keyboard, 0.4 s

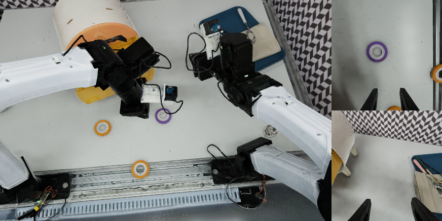R 100 549 437, -33 49 81, 92 0 38, 62. L -64 609 283, 28 96 -2, -2 -2 -100, 31. Camera 713, -1 91 42, 100 1 0

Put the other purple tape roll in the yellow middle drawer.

R> d1 x1 L> d21 f29 w5 e4 x1
